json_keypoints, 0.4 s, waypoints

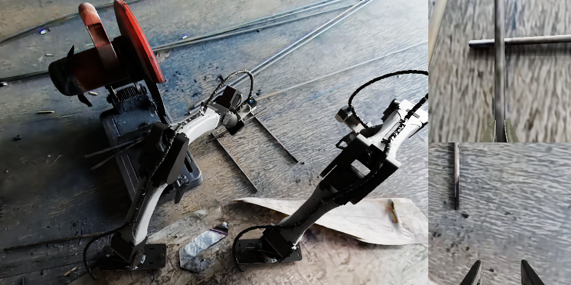R 308 -491 128, 36 24 -90, 53 -85 -2, 38. L 465 -158 36, 36 -44 -82, -85 -51 -10, 10. Camera -101 -32 842, 52 -3 -86, -5 -100 0
{"right": {"points": [264.9, -520.4, 236.3, 292.2, -466.3, 128.6, 323.0, -515.9, 127.4]}, "left": {"points": [421.8, -104.3, 134.8, 452.5, -165.3, 35.0, 478.0, -149.9, 37.9]}}

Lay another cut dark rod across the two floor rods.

{"right": {"points": [265.0, -520.3, 236.3, 292.4, -466.1, 128.8, 323.3, -515.8, 127.5]}, "left": {"points": [423.0, -107.4, 111.7, 456.6, -164.8, 11.3, 473.7, -154.6, 13.2]}}
